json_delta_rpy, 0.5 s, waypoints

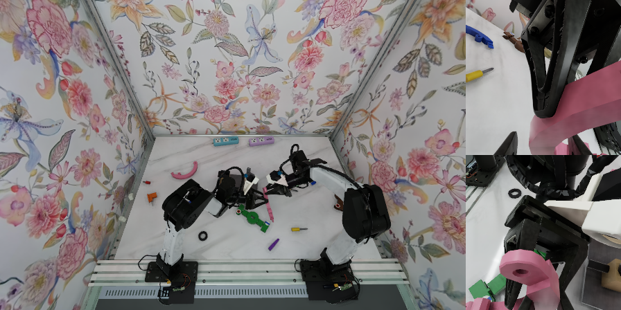R 280 -84 146, -14 85 -51, 98 17 3, 17. L 266 -75 105, -2 -99 -11, -83 -5 55, 40. Camera -128 70 892, 63 -1 -77, -1 -100 0

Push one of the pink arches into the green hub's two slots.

{"right": {"position": {"x": 0.1, "y": 0.0, "z": 0.0}, "rotation": {"roll": 0.0, "pitch": 0.1, "yaw": 0.0}, "grip": 0.00}, "left": {"position": {"x": 1.3, "y": -0.1, "z": 0.2}, "rotation": {"roll": -0.1, "pitch": -0.2, "yaw": 0.1}, "grip": 0.00}}
